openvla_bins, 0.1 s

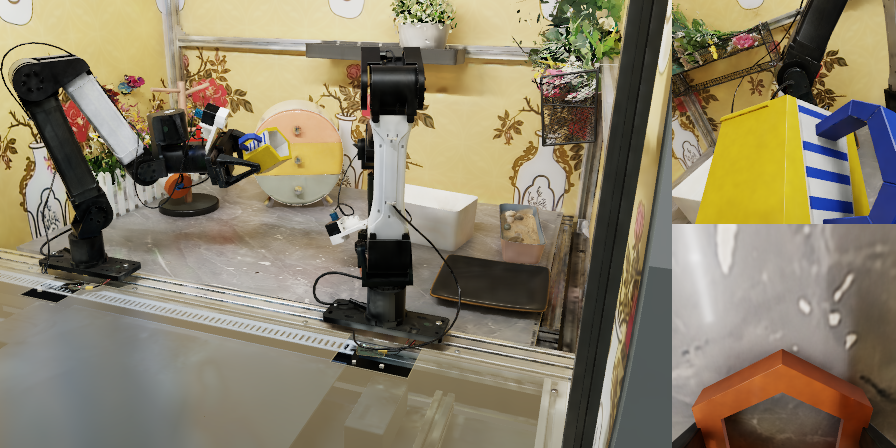R 89 88 1250, 0 95 33, 39 -30 87, 79. L -152 -131 1240, 98 0 -21, -17 63 -76, 68. Camera 528, 0 -94 -34

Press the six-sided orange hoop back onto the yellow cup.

126 120 124 128 126 130 184 128 128 128 128 128 128 156
